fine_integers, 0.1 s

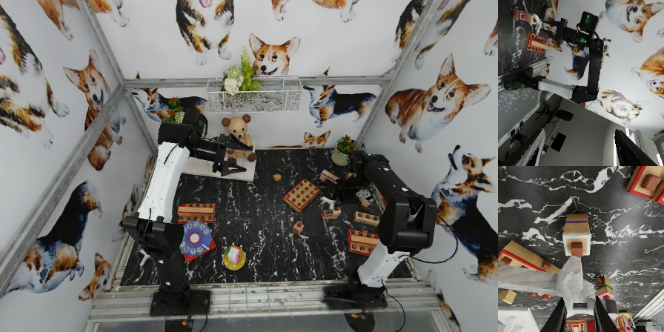R 319 -297 126, -1 25 -97, -100 0 1, 26. L 300 70 419, -10 -96 -26, 33 -28 90, 67. Camera -130 71 884, 65 -2 -76, -3 -100 0
31863,-29743,12607,-20861,20976,2775,2555,30001,7042,41876,18270,2361,-3271,6715

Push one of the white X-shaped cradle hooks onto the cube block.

32046,-29922,11712,-20981,20681,2747,0,30000,7046,41868,18273,2365,-3272,6758
